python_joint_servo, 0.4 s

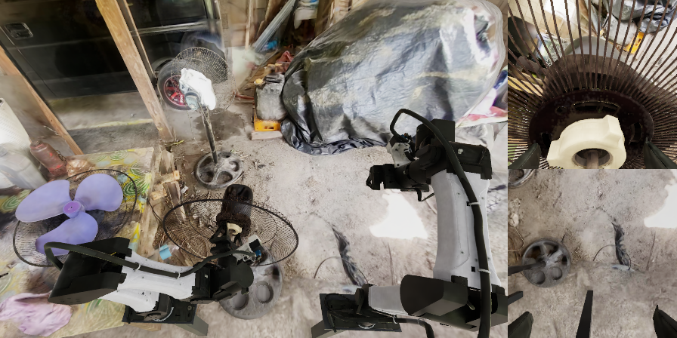R joints -14 78 99 -84 -6 -10, 279 -356 299, 46 1 -89, -2 -100 -2, 92. L joints -82 78 22 17 -78 25, 198 99 137, 99 -1 -13, -12 -45 -89, 79. Camera -122 0 812, 66 4 -75, 3 -100 -2
right.servo_j([-0.239, 1.368, 1.730, -1.472, -0.110, -0.182])
right.gripper.move(0.092)
left.servo_j([-1.430, 1.369, 0.392, 0.291, -1.364, 0.441])
left.gripper.move(0.079)

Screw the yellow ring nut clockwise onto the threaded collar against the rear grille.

left.servo_j([-1.547, 1.415, 0.582, -0.491, -1.423, -0.215])
